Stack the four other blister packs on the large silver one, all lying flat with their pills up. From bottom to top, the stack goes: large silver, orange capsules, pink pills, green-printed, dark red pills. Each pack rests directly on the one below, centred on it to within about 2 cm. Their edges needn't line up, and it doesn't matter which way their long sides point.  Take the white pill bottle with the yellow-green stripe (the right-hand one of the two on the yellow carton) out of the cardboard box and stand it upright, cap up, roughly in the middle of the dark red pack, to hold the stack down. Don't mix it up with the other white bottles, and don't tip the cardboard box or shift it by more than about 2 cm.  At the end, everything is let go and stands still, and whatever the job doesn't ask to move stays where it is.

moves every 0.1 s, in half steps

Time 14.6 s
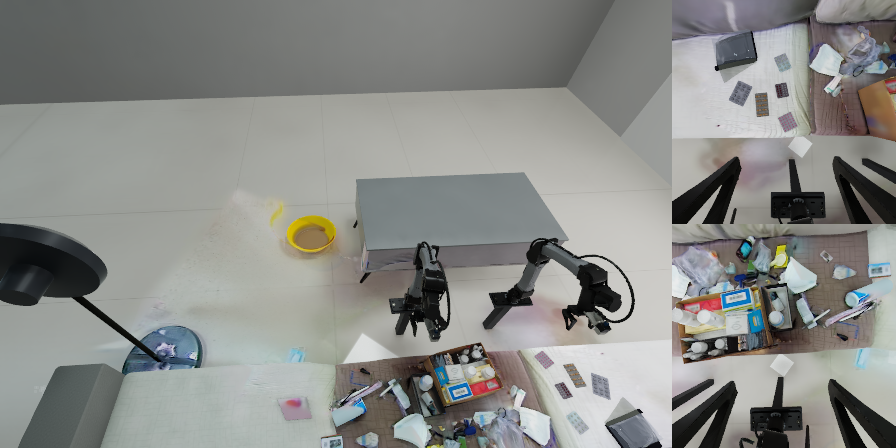C549 R592823374503588453400501495093 L755823380502588452400499493093

L511522490503500499495
L522544481506498501495
L531566470509498501491
L538574462510498499493
L534568460507500500500
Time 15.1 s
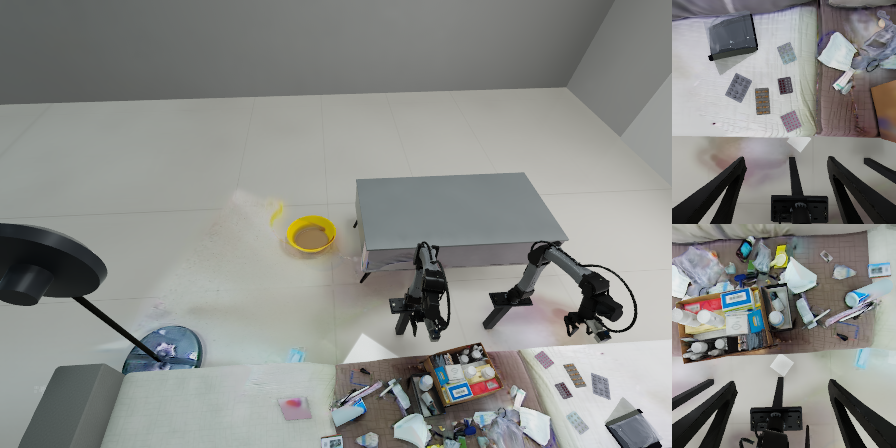C549 R592823374503588453400501495093 L758833378502590457400498491082

L536566461506500499500
L539564461506500499500
L539570461506500499500
L529550469
L528552470506500499500
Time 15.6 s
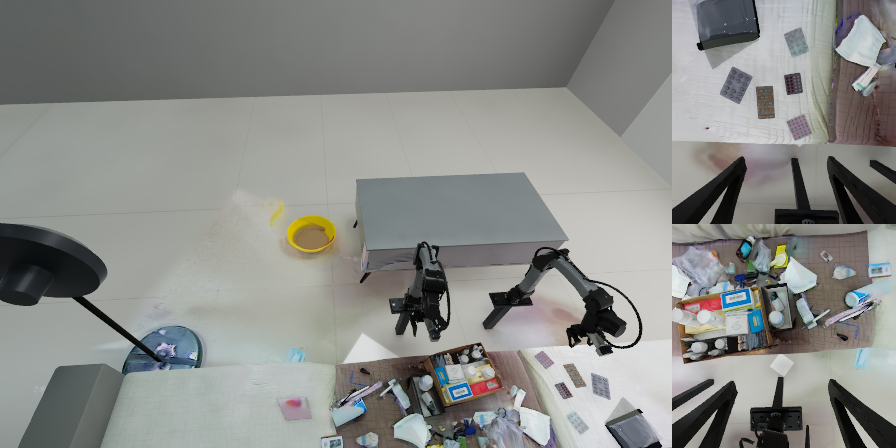C549 R592823374503588453400501495093 L765847371502593463401498489082

L532554468506500499500
L538570465508498498500
L531558477508500498500
L531558477508500498500
L534556472506500499500
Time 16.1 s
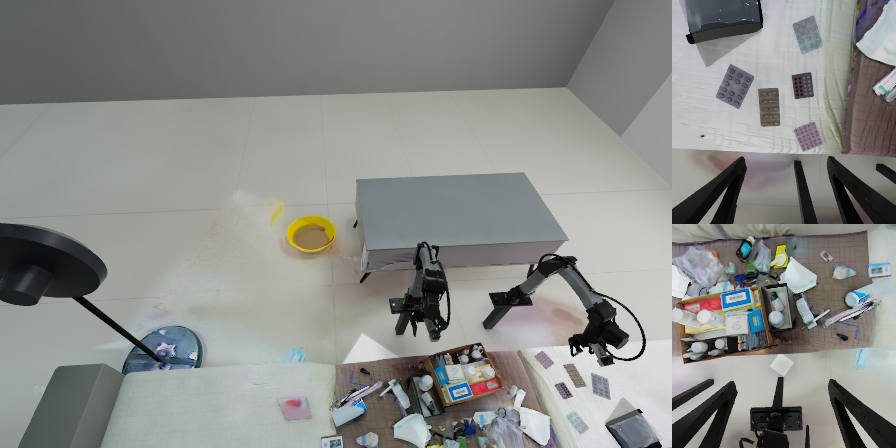C549 R592823374503588453400501495093 L770859365503595467401498487082

L539570468510498499500
L531560477509500501500
L528560478510500499500
L530558474508500498500
L535570470510498499500
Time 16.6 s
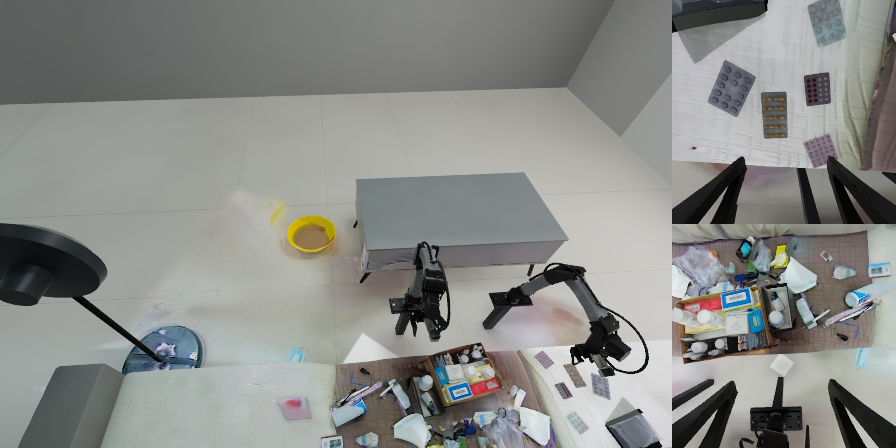C549 R592823374503588453400501495093 L775870360502596473401499486082

L531554477507498500500
L529552476506498499500
L528546475504500498500
L526554474504500498500
L521546482
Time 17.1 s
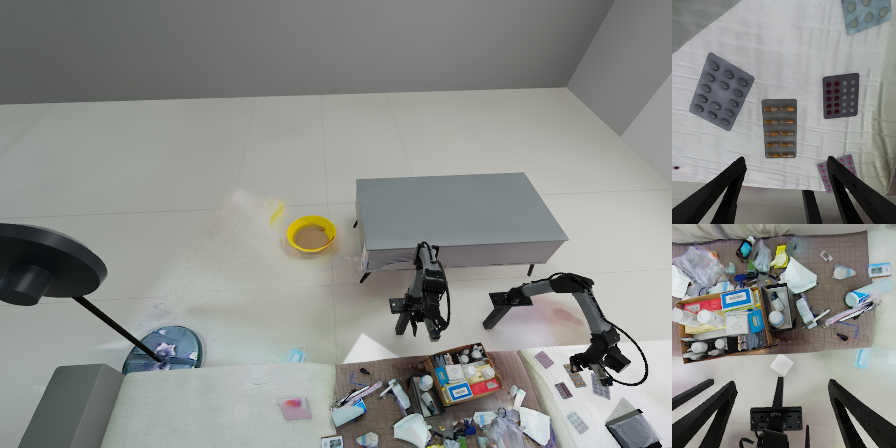C549 R592823374503588453400501495093 L779885356502598479401499484082

L515538488504500498500
L511532493
L508534495504500500500
L504538500506500501500
L501538506508500503500
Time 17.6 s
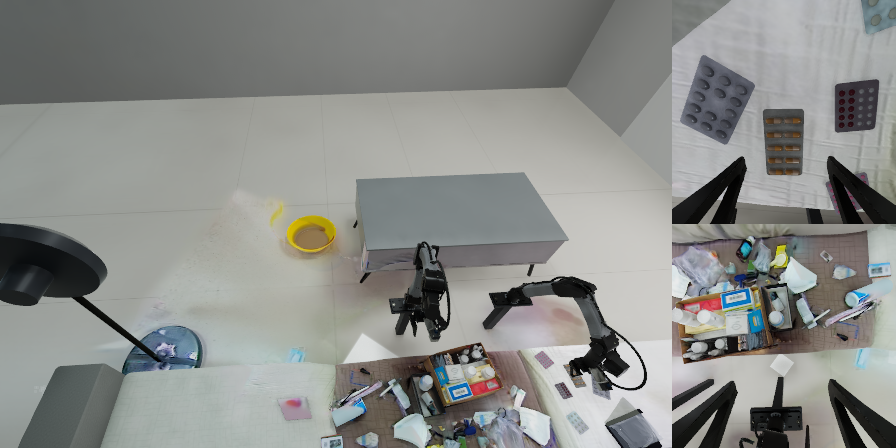C549 R592823374503588453400501495093 L781890354503598479401500484082

L500530507506500501500
L499528509506500501500
L496530510506500501500
L496532510508500503500
L495534511508500503500
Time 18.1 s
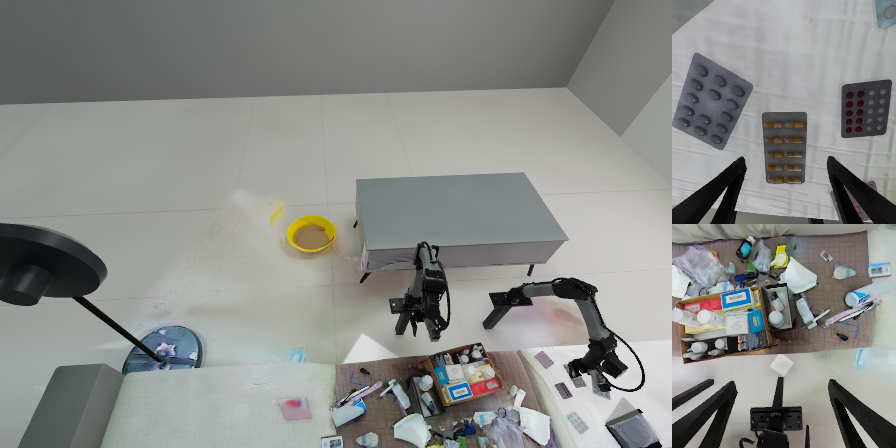C549 R592823374503588453400501495093 L781893353504598479401501484082

L495528508508500503500
L494522510506500501500
L495516508505500503500
L495516511505500503500
L495514511505500503500
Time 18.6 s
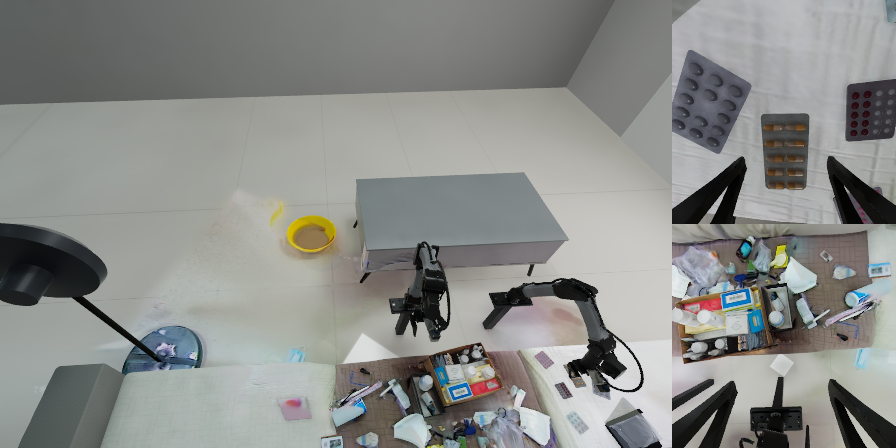C549 R592823374503588453400501495093 L781894353504598479401501484082

L494514510505500503500
L494512510507500504500
L494510510507500504500
L494510510507500504500
L494510510507500504500
L494510510505500503500
L495510508505500503500
L495510508505500503500
L495510508505500503500
L495510508505500503500
L495510508505500503500
L495516508505500503500
L497522508505500503500
L500526507505498503500
L501524506
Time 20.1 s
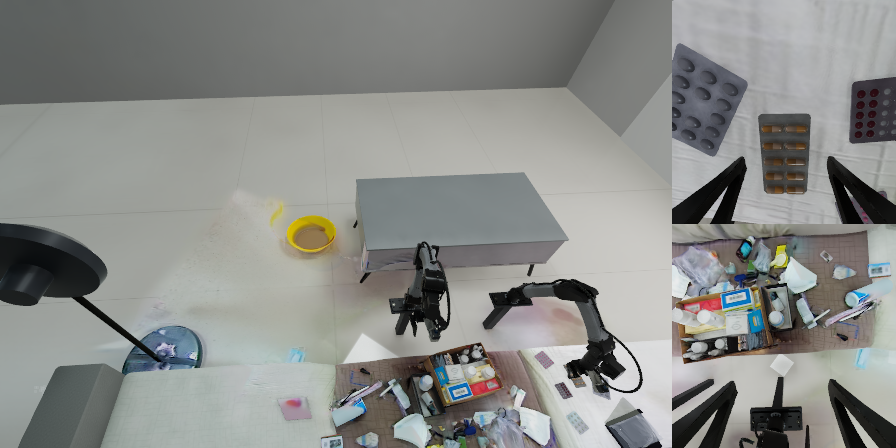C549 R592823374503588453400501495093 L781896354504598481401500484082

L501522506
L501522506
L501520506
L501516506
L500512504
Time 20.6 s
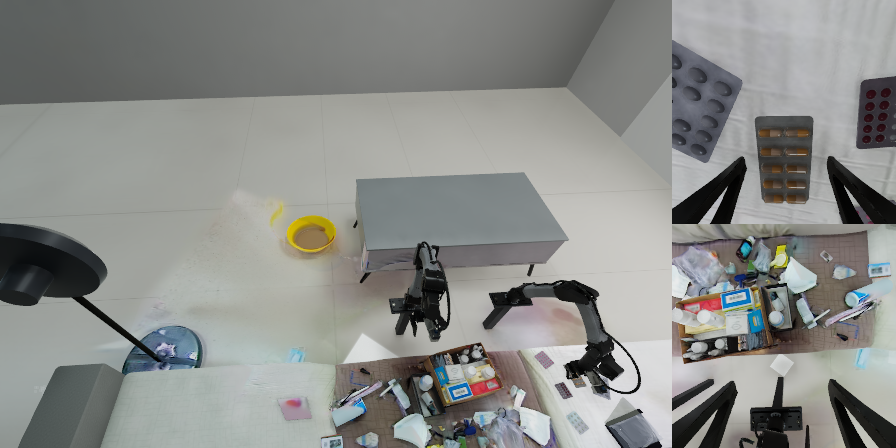C549 R592823374503588453400501495093 L781899354503598481401500484082

L500510504
L501510506
L500508507
L500508507
L500510507
L500510507
L500510507
L500510507
L500508507
L500508507
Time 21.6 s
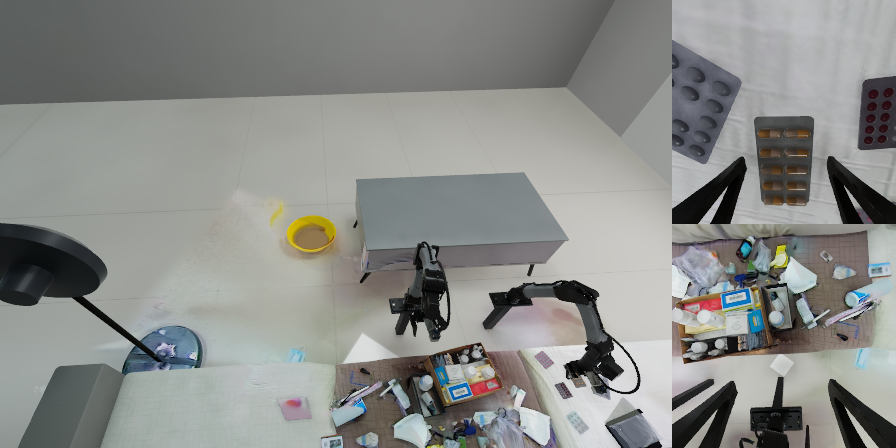C549 R592823374503588453400501495093 L781899354503598481401500484082

L500506504
L501504503
L501504503
L501504503
L501504503
L501504503
L501504503
L501504503
L501504503
L501502503
hold
L501506503
L501508503
L501508503503500499495
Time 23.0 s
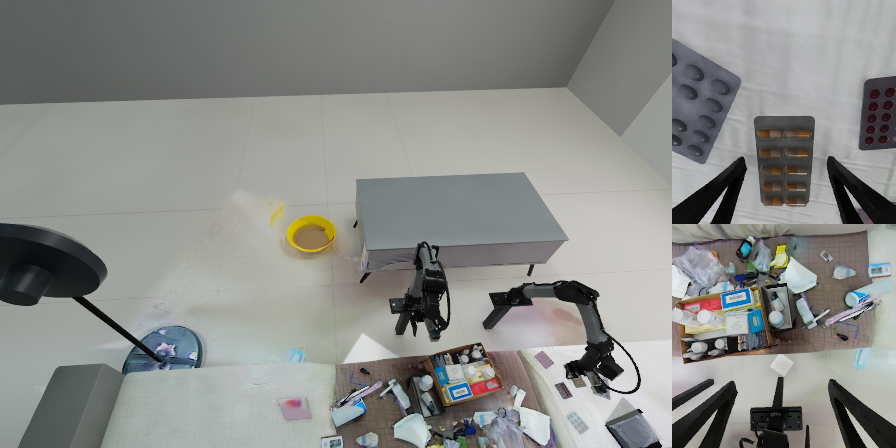C549 R592823374503588453400501495093 L781899354503598481401500483081

L501508503503500499495
L501508503
L500508504
L500508504
L500508504
L500508504503500499495
L500508504503500499495
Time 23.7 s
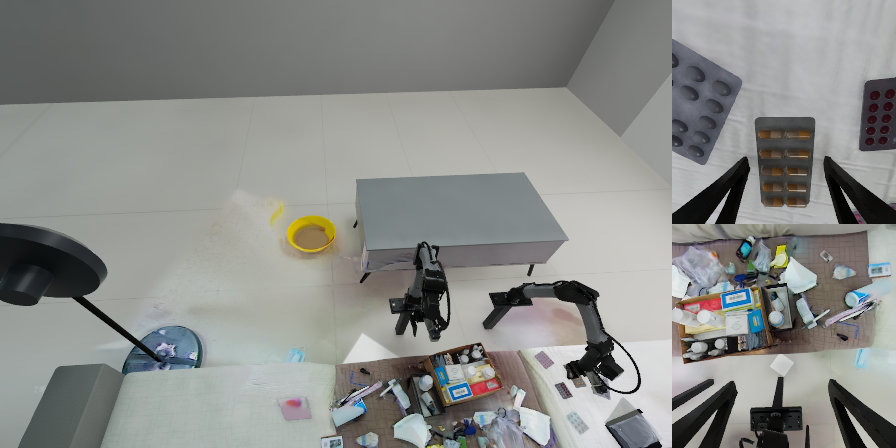C549 R592823374503588453400501495093 L781899354503598481401500483076

L500508504
L500508504
L500508504
L500508504
L500508504503500499495
L499508506503500499495
L499508506502500501490
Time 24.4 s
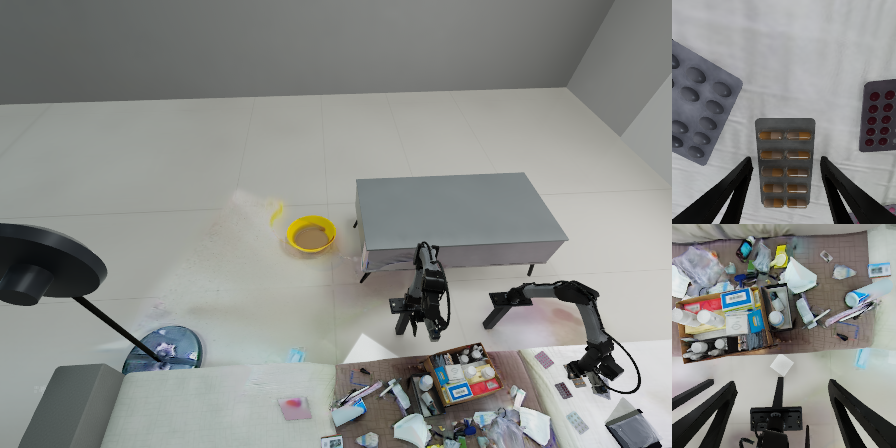C549 R592823374503588453400501495093 L782899354503598480401500483067

L497508505502500501490
L497508508503500502490
L497508508504502500490
L497508508504502500490
L497508508503502499490
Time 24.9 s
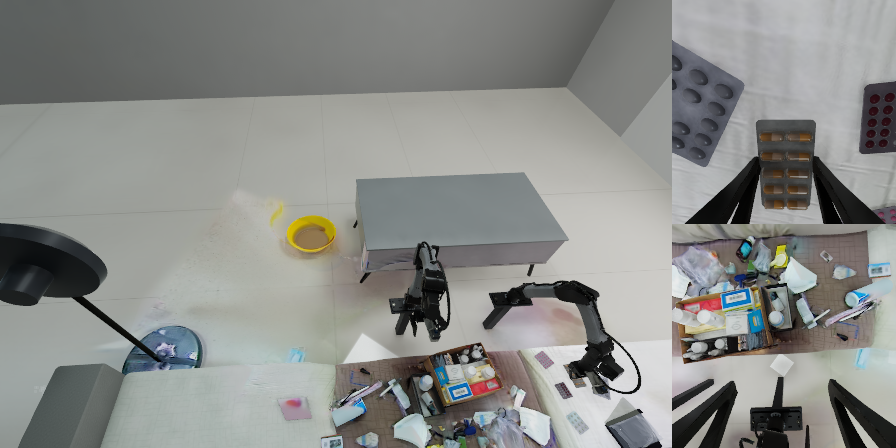C549 R592823374503588453400501495093 L782899353503598480401500483054

L497506508503502499490
L497508508504502500495
L495508508504502500495
L497484508504502500495
L497462505504502500505
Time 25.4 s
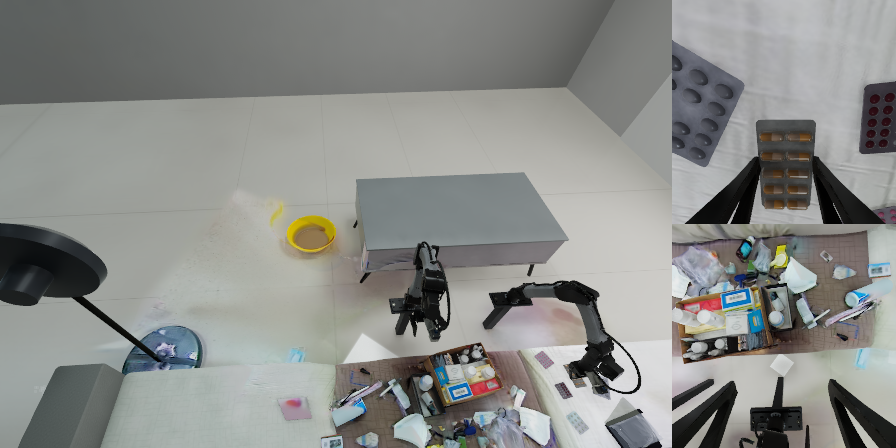C549 R592823374503588453400501495093 L782899353503598480401500483054

L515434498
L535406486
L560414469
L570438471
L565470479503506502500
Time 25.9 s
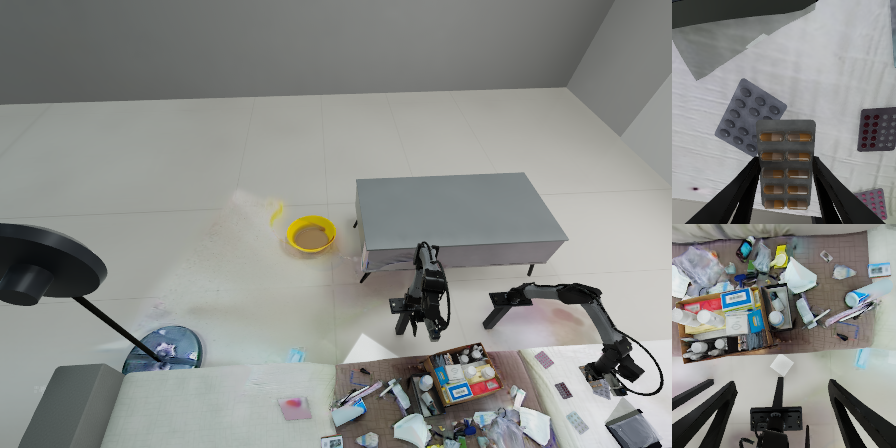C549 R592823374503588453400501495093 L793888348505598480402501480054

L561490482505508503500
L554490477502510504500
L548484473499510502500
L529478480499510502500
L512490489499508502500
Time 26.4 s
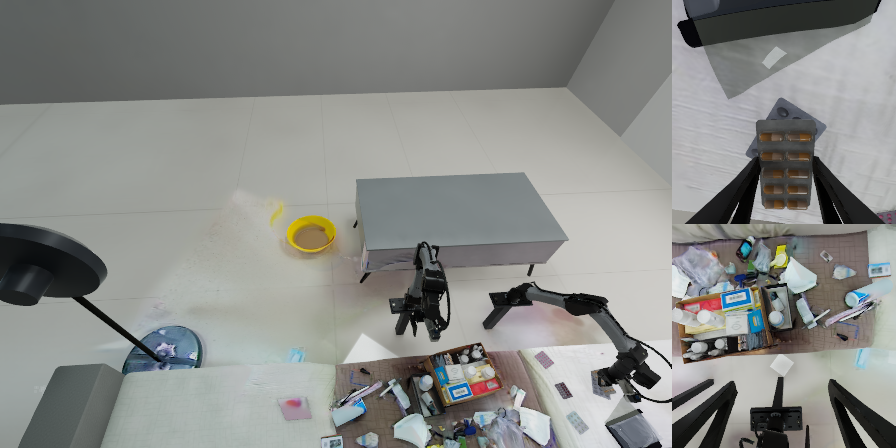C549 R592823374503588453400501495093 L805891344505598483402501480054

L503498492498508503500
L501506491496508502500
L504506490494506501500
L506500487493506500500
L504494486493506500500
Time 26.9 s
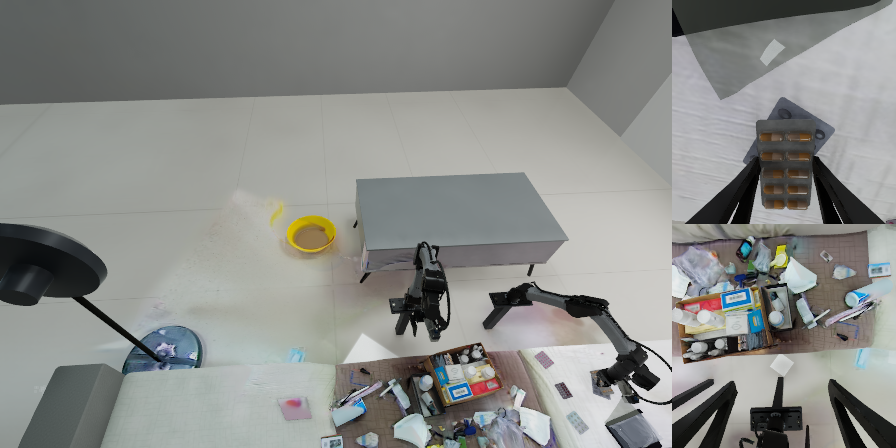C549 R592823374503588453400501495093 L806895345503599485402500481054

L501498487494506499500
L499500487494506499500
L499500487494506499500
L497500489494506499500
L497496489494506499500
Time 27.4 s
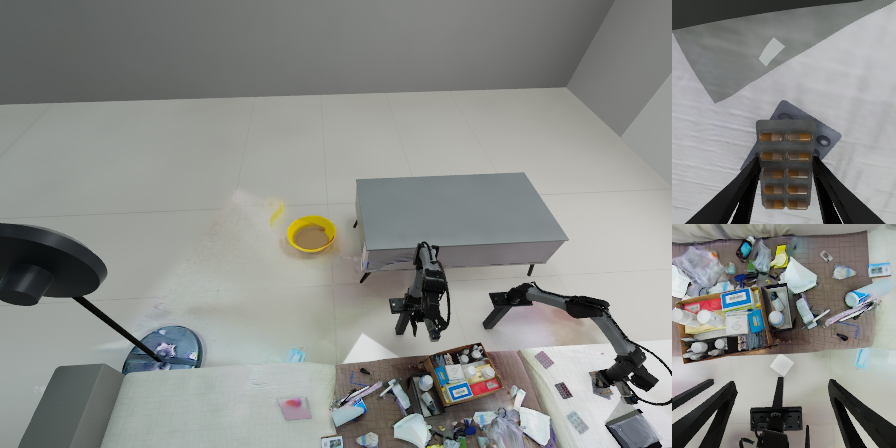C549 R592823374503588453400501495093 L806897344503599484402500482054

L497492489496506500500
L496488491496506500500
L496488491496506500500
L496488491496506500500
L496488491496506500500
L496488491496506500500
L496488491496506500500
L496488491496504500500
L496488491496504500500
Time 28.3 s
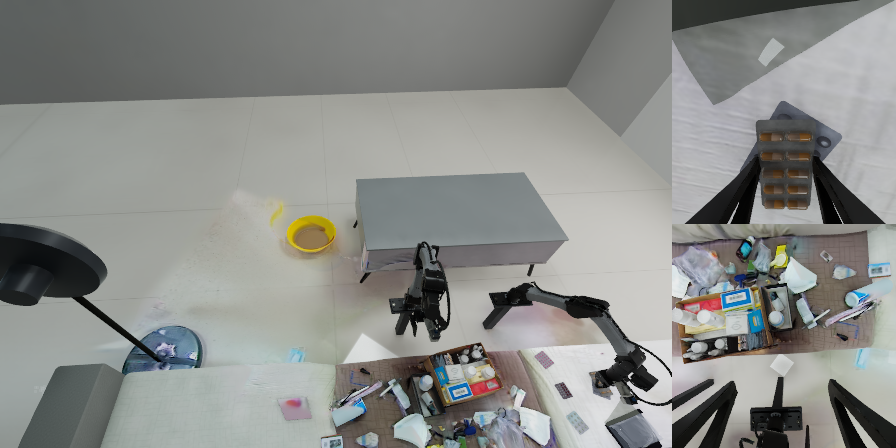C549 R592823374503588453400501495093 L806898344503599484402500483054

L496490491
L498490492
L497490493
L497490493496502500514
L498490492496502500506
L497488493497502501518
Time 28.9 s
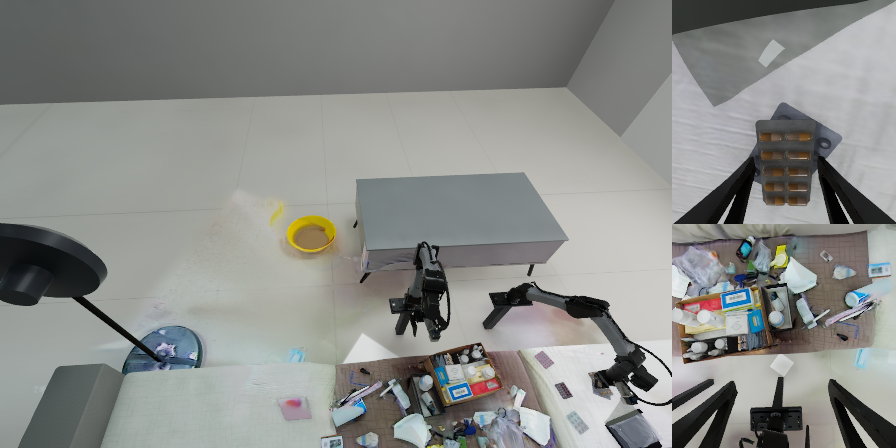C549 R592823374503588453400501495093 L806898344503599483401500483065

L497486493497502501512
L497450493496502500508
L498412492494502499500
L473404505497498498518
L448410522500494500518
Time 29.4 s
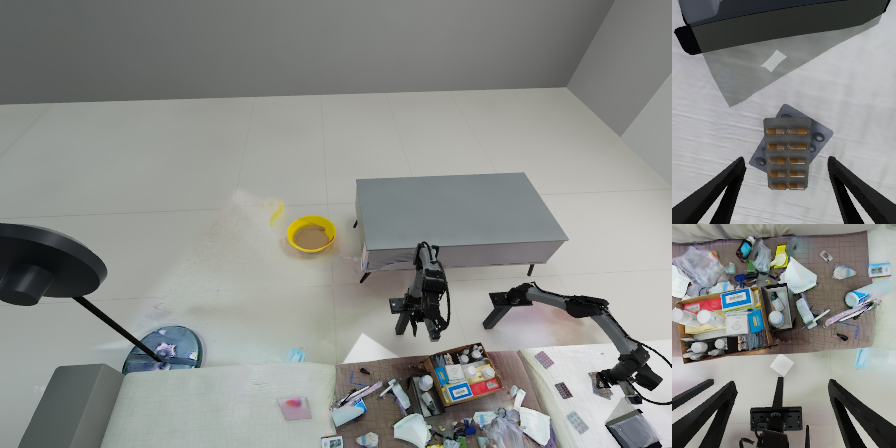C549 R592823374503588453400501495093 L806892344503598483402500483088

L432424540503492502509
L420432537497488498500
L418442529488482490500
L436452516484482488500
L444456507481480486500
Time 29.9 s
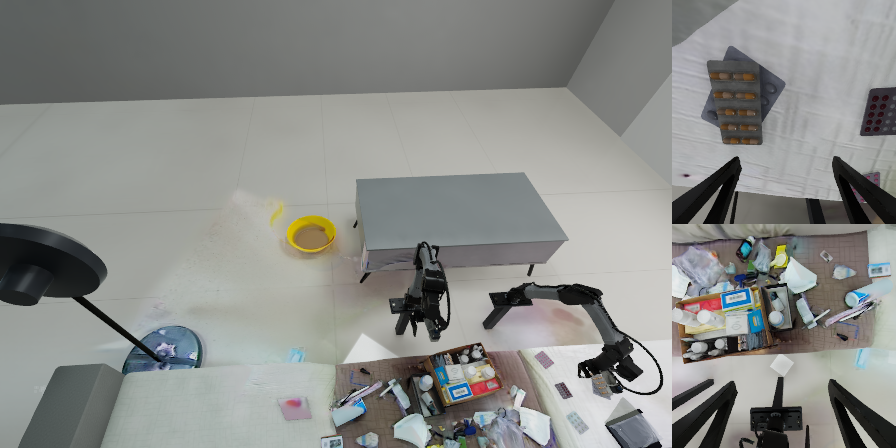C549 R592823374503588453400501495093 L789889354501599488403498478092

L450460504480480487500
L441466519483478489500
L459460509485482490500
L457460508485482490500
L453464511483482489500
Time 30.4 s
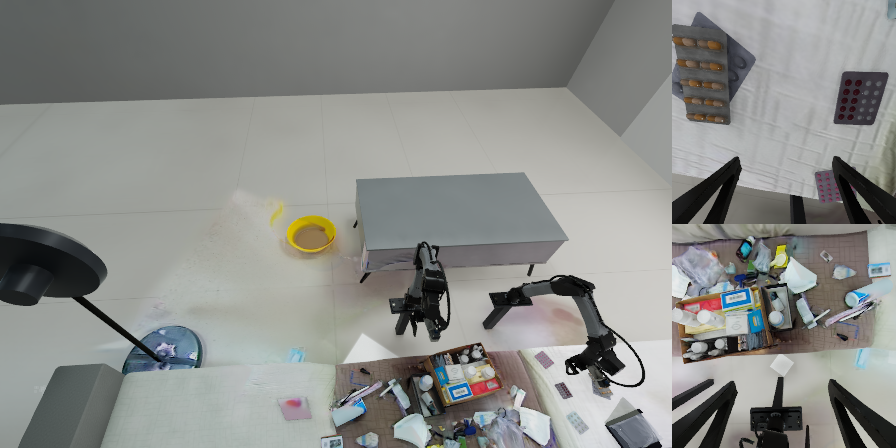C549 R592823374503588453400501495093 L778889358504599485405500470092

L438472527486480492500
L453468515487484494500
L455466512485482493500
L451470514485480493500
L439476530487478494500
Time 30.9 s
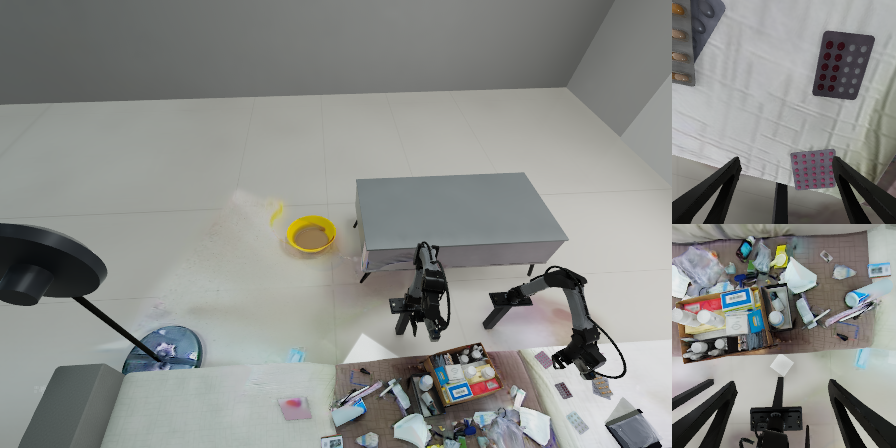C549 R592823374503588453400501495093 L765891367506599486407500462092

L431486527487480494500
L437500525487478494500
L462498512487478494500
L482510503490480494500
L497514493490484494500
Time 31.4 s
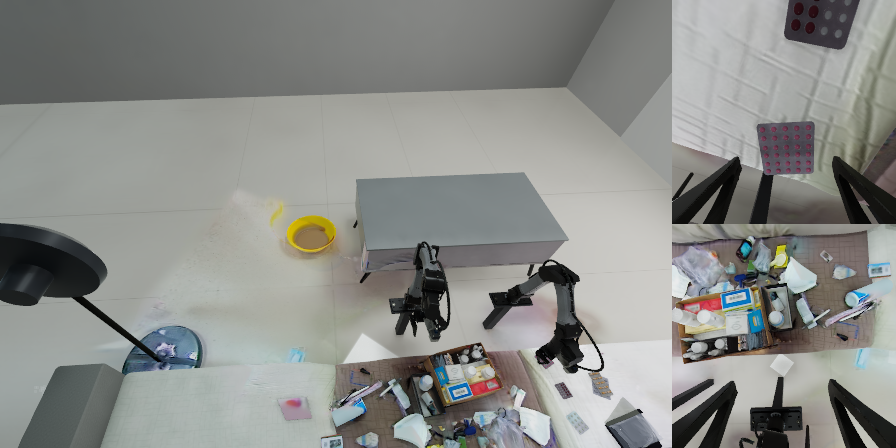C549 R592823374503588453400501495093 L753896373508599486411501455092

L501522494493488493500
L502526497496490495500
L500516496498494496500
L500512496496496495500
L501518498499496494500
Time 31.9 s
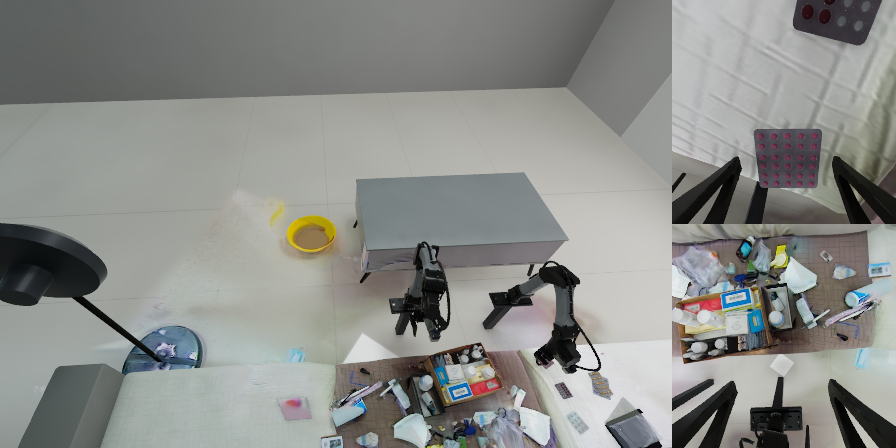C549 R592823374503588453400501495093 L753899373509599486412501452092

L501524498499496494500
L501526503
L503514502500498496500
L506504501499498497500
L506504501
L504504500
L502506501
L502506501
L502506501
L502506501
L502506501
L502506501
L502506501
L502506501
L502506501
L502506501
L502506501
L502506501
L502506501
L502506501499498497495
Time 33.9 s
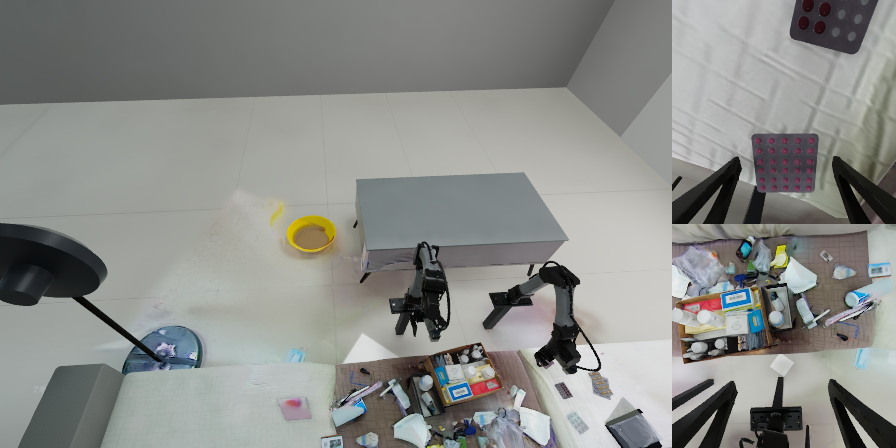C549 R592823374503588453400501495093 L753899372509598484412500452092

L502506501499498497495
L502506501501498498490
L501506503501498498490
L500506504501498498490
L500506504501498498490
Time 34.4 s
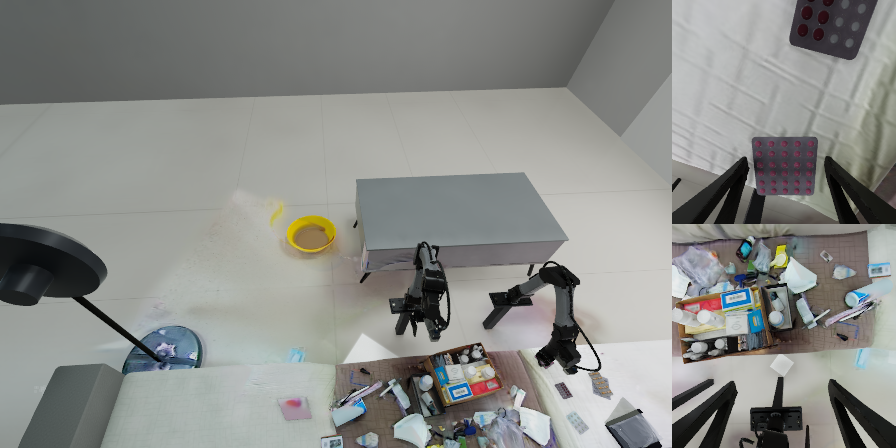C549 R592823374503588453400501495093 L754899371509598483413500451075

L500506507503498499490
L499506509503498499490
L499506509503498499490
L499506509503498499490
L499506509503498499490
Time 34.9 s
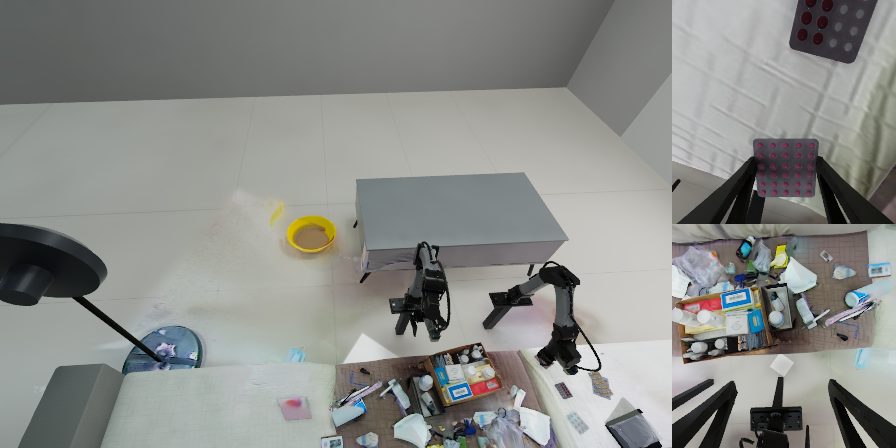C549 R592823374503588453400501495093 L754899371510598482413500451061

L499506509503500499490
L498506511503500499495
L498506511504498500495
L498482511504498500495
L498458511504498500505
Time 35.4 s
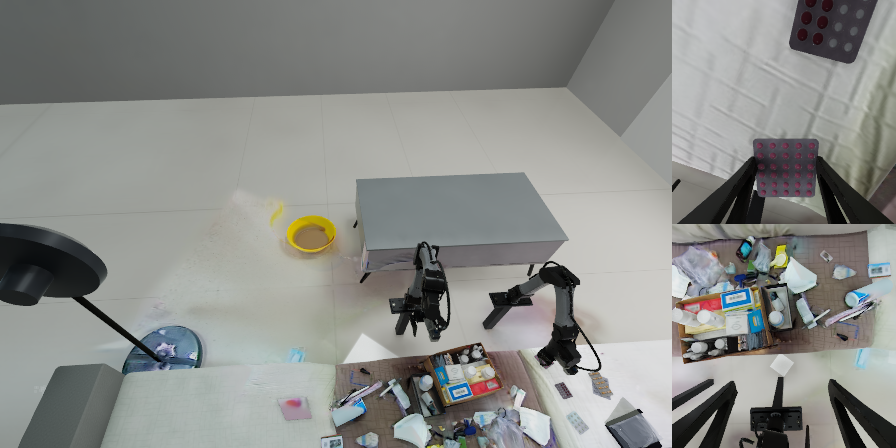C549 R592823374503588453400501495093 L754899371509598483413500451061

L514426500
L530396486
L555402468
L569426465
L571456474
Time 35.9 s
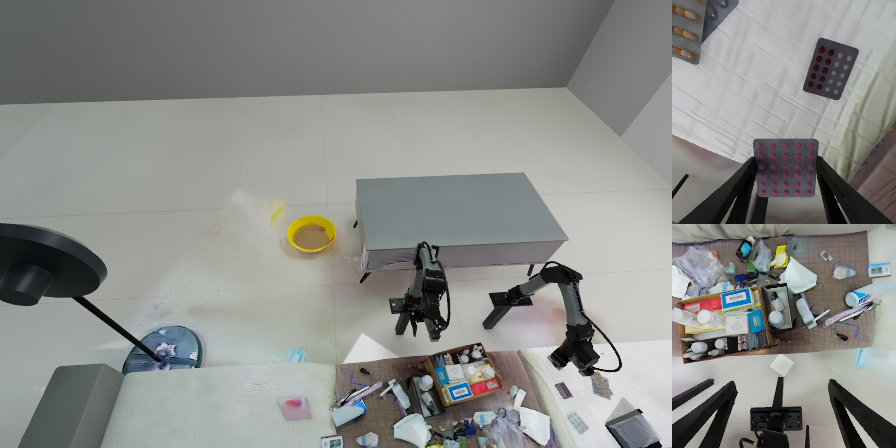C549 R592823374503588453400501495093 L763887365510598482414499448061

L571478474503506499500
L570486468503508499500
L570482464501508498500
L572476457498506499500
L573474459498506499500
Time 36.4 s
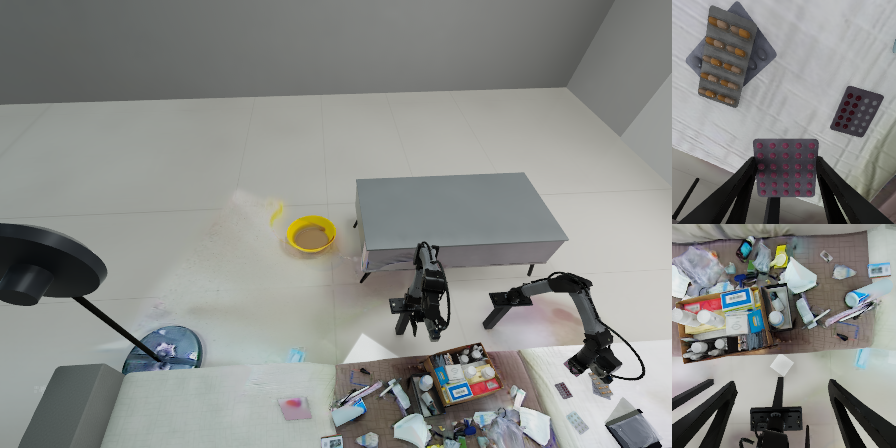C549 R592823374503588453400501495093 L779887358510598484414500449061

L572476460
L574478461
L571478462
L570478464
L569484465
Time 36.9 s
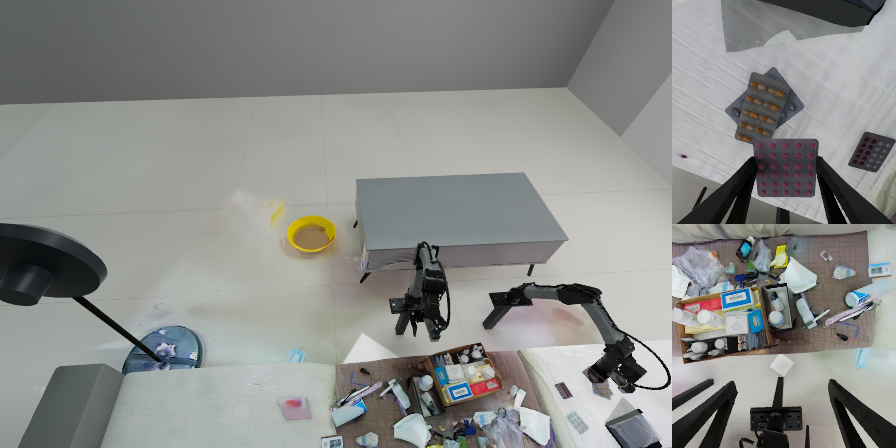C549 R592823374503588453400501495093 L794886349510598483414500449061

L564490469
L557494472
L537492486
L520502494
L508508498
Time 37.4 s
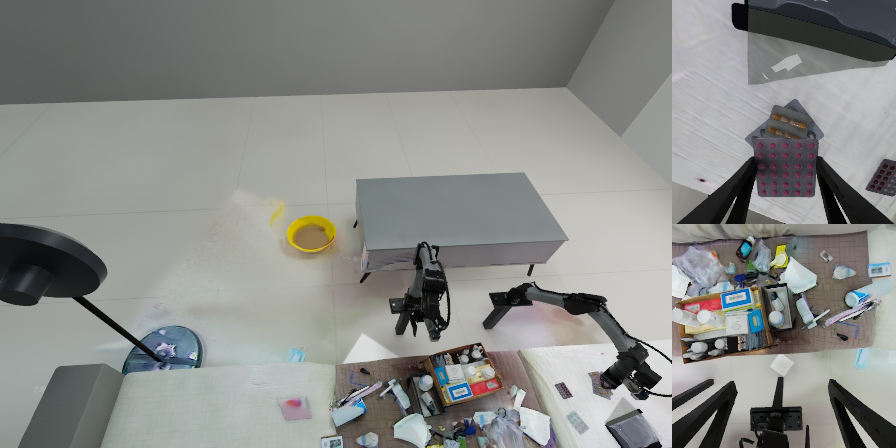C549 R592823374503588453400501495093 L805887344510598484414500450061

L508514495
L510514492
L514508490
L512498489
L509498489495500497500
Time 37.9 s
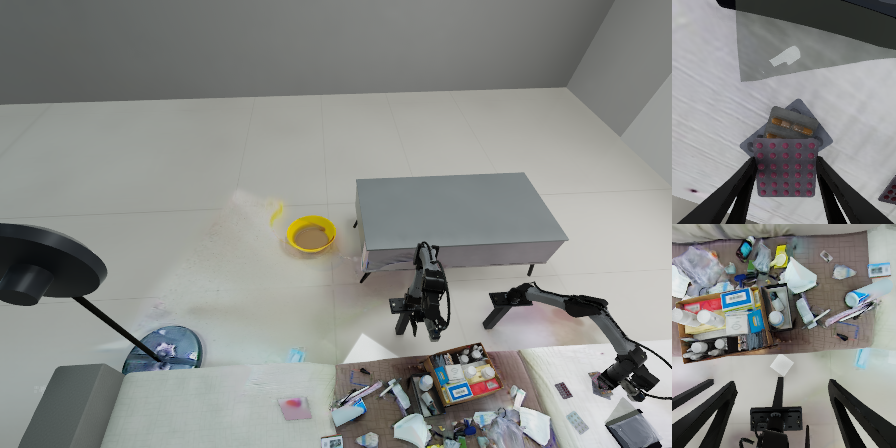C549 R592823374503588453400501495093 L806893344508599487413500450061

L508498491495500497500
L508502491495502497500
L506508494
L504506498
L504504498
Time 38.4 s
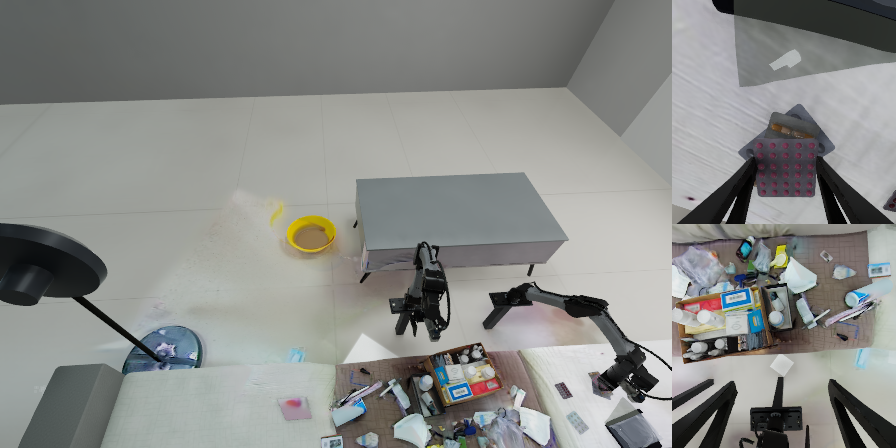C549 R592823374503588453400501495093 L806894343509599485413500451061

L504498498
L502496497
L503496499
L503496499
L503496499
L501496498
L503496499
L503496499
L501496498
L503496499
L503496499
L503502499
L503506499
L503506499498500499514
L503502499498500499506
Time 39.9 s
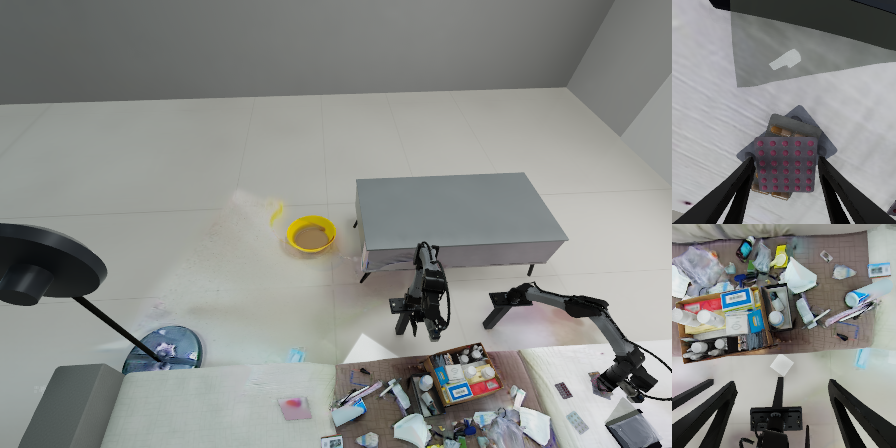C549 R592823374503588453400501495093 L806895343509598485413500451065

hold
L503496499
L503496499
L501496498
L501494498
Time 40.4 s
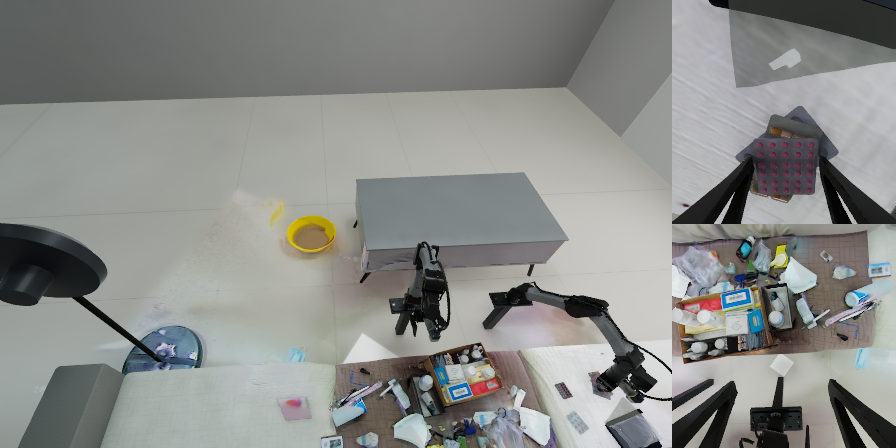C549 R592823374503588453400501495093 L806896343509598485413500451067

L501492498498500499515
L501490498498500499515
L501456498498500499509
L500422500
L478392479493500496510
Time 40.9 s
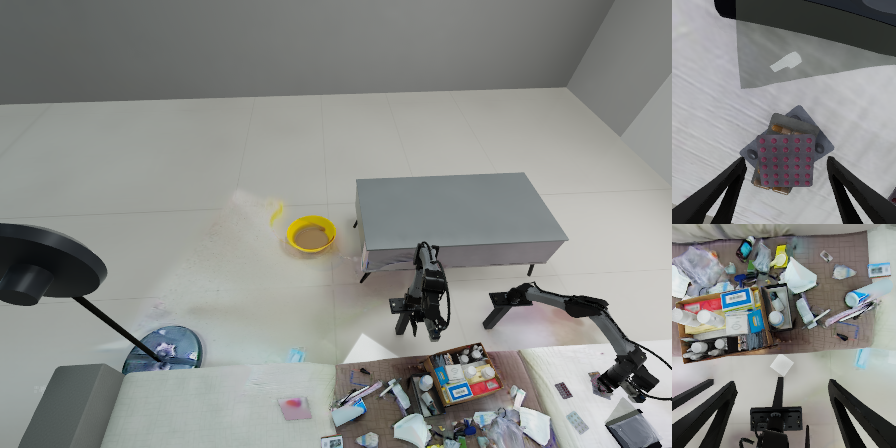C549 R592823374503588453400501495093 L807892342509598484413500451084

L454378464490502494509
L433412453488502493505
L421438441486502492500
L425456434483500489500
L457458452483496489500
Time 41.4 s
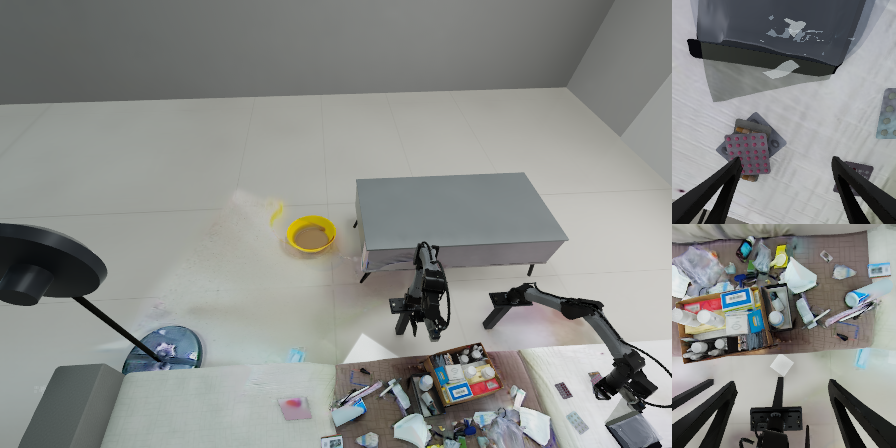C549 R592823374503588453400501495093 L794886332510597480411499455091

L466470453485494490500
L463480451488494490500
L452492444488494490500
L455496448489496491500
L446502443488496493500
